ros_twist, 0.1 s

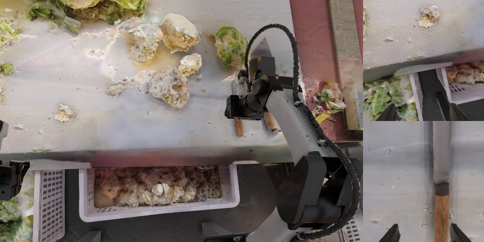R 398 -254 39, 3 3 -100, -6 -100 -3, 55. L 251 313 193, 39 -8 -92, -17 -99 1, 57. Camera 201 39 771, 23 -16 -96, -5 -99 15

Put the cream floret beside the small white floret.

right_twist: {linear: {x: 0.082, y: 0.088, z: 0.028}, angular: {x: 0.12, y: -0.18, z: -0.22}}
right_gripper: {position: 0.060}
left_twist: {linear: {x: 0.000, y: 0.000, z: 0.000}, angular: {x: 0.00, y: 0.00, z: 0.00}}
left_gripper: {position: 0.057}
